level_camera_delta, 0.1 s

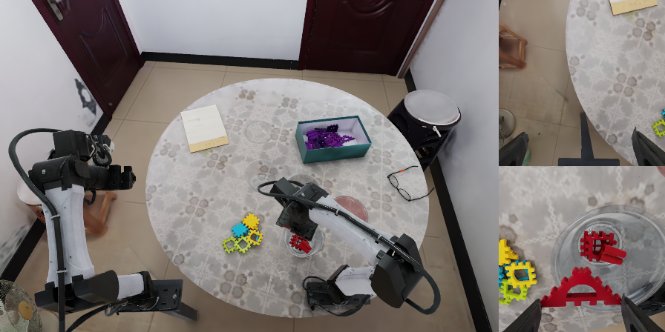R 136 845 317, 3 100 6, 88 0 -47, 71. L -397 661 401, 1 88 47, 100 -3 4, 92. Camera 980, -1 83 56, 100 2 0

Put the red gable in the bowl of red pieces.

R521530490497500499486 L500500500500500500500
